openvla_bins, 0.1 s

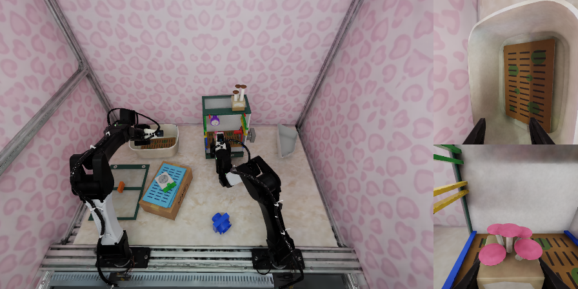R 13 -23 1005, -7 -75 66, 100 -6 4, 54. L -346 -42 1005, 22 4 97, 5 100 -6, 49. Camera 880, 0 -64 -77

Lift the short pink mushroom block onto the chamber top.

128 128 128 128 128 128 36 128 128 128 128 128 128 138
